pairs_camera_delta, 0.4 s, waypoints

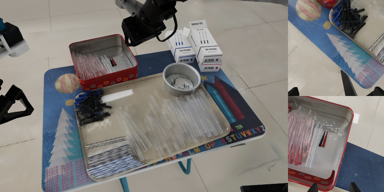R -28 -163 589, -37 20 91, 78 -47 42, 42. L -258 6 389, 18 30 94, 85 43 -30, 94. Camera 491, 4 -63 -78

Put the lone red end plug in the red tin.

R: position x=+0 y=+1 z=+2 rotation rx=-0.2 ry=+0.1 rz=-0.1 grip=+1 | L: position x=+0 y=+0 z=+0
